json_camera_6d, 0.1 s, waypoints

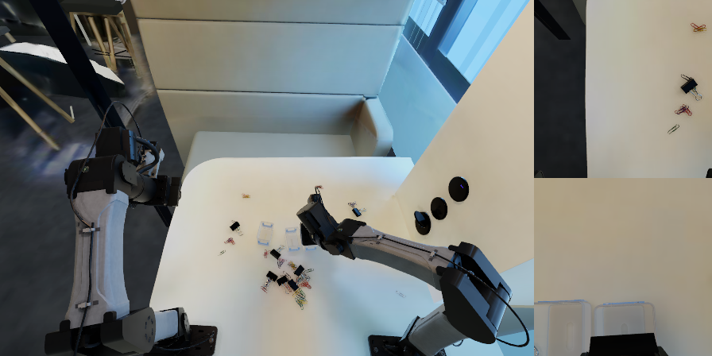R 144 165 829, -8 5 100, 99 -8 8, 32. L -271 42 648, 2 19 98, 100 2 -2, 92. Camera 846, 1 -63 -78
{"right": {"position": [0.144, 0.165, 0.829], "rotation": [-0.079, -0.996, 0.042, 0.994, -0.075, 0.084], "gripper": 0.032}, "left": {"position": [-0.271, 0.042, 0.648], "rotation": [0.019, -0.982, 0.189, 1.000, 0.016, -0.019], "gripper": 0.092}}

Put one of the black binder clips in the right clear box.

{"right": {"position": [0.145, 0.173, 0.838], "rotation": [-0.090, -0.993, 0.071, 0.994, -0.084, 0.074], "gripper": 0.027}, "left": {"position": [-0.271, 0.042, 0.647], "rotation": [0.019, -0.982, 0.188, 1.000, 0.016, -0.018], "gripper": 0.092}}
